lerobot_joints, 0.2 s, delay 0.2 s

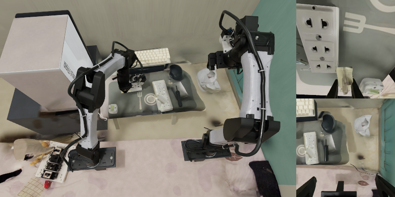R joints -12 76 98 -85 -6 -10, 269 -314 308, 46 1 -89, 0 -100 -1, 92. L joints -26 122 97 -71 -2 54, 353 113 57, -4 8 -100, -98 -17 3, 19. Camera -199 11 869, 51 -2 -86, -8 -100 -2
{"right_j1.pos": -12.4, "right_j2.pos": 76.5, "right_j3.pos": 98.2, "right_j4.pos": -85.2, "right_j5.pos": -5.6, "right_j6.pos": -10.3, "right_grip.pos": 100, "left_j1.pos": -25.9, "left_j2.pos": 121.8, "left_j3.pos": 97.5, "left_j4.pos": -70.6, "left_j5.pos": -2.4, "left_j6.pos": 54.4, "left_grip.pos": 21}

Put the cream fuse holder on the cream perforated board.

{"right_j1.pos": -12.4, "right_j2.pos": 76.5, "right_j3.pos": 98.2, "right_j4.pos": -85.2, "right_j5.pos": -5.6, "right_j6.pos": -10.3, "right_grip.pos": 100, "left_j1.pos": -43.8, "left_j2.pos": 123.8, "left_j3.pos": 104.7, "left_j4.pos": -74.6, "left_j5.pos": -1.0, "left_j6.pos": 36.4, "left_grip.pos": 7}
